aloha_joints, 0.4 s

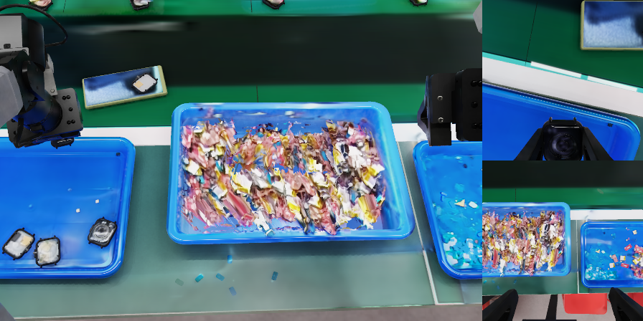R joints -13 77 99 -84 -5 -13, 277 -262 318, 48 -1 -88, 1 -100 2, 92. L joints 7 105 75 -40 -2 -7, 409 277 82, 33 8 -94, 25 -97 0, 37. Camera 0 1 715, 48 -3 -88, -1 -100 3
[0.128, 1.825, 1.307, -0.693, -0.031, -0.123, 0.40, -0.232, 1.335, 1.730, -1.463, -0.090, -0.224, 1.00]

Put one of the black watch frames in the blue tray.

[0.146, 1.580, 1.044, -0.531, 0.033, -0.020, 0.00, -0.232, 1.335, 1.730, -1.463, -0.090, -0.224, 1.00]
